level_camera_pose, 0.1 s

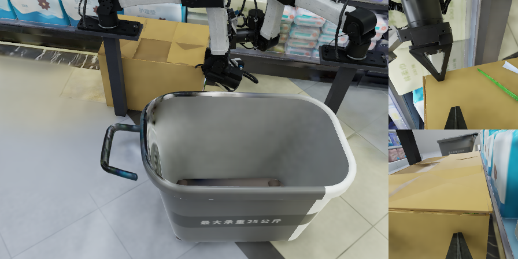R 117 956 1292, -99 8 -7, -6 14 99, 0. L 118 957 1189, 7 30 95, -6 95 -29, 0. Camera 1203, 3 76 64, 100 -4 0
R529739573401508493494514599000 L529739547507530595494595471000

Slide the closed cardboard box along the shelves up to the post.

R521739570400503493493511599000 L518742549503531595483594469000
